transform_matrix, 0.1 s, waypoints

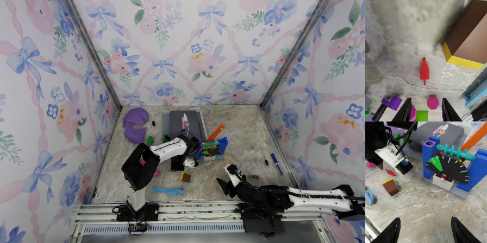R 130 -120 155, 71 49 -51, 57 -82 0, 68. L 218 127 63, -2 27 -96, -100 -1 2, 39. Camera -116 85 900, 62 -1 -78, -1 -100 0
right matrix: 0.415 0.571 0.709 0.130 0.290 -0.821 0.492 -0.120 0.863 0.001 -0.506 0.155; gripper: 0.068
left matrix: 0.001 -1.000 -0.020 0.218 -0.962 -0.007 0.272 0.127 -0.272 0.019 -0.962 0.063; gripper: 0.039

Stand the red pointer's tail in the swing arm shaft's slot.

right matrix: 0.418 0.571 0.707 0.130 0.288 -0.821 0.493 -0.120 0.862 -0.002 -0.507 0.156
left matrix: 0.009 -1.000 -0.012 0.219 -0.966 -0.011 0.258 0.126 -0.258 0.009 -0.966 0.044; gripper: 0.040
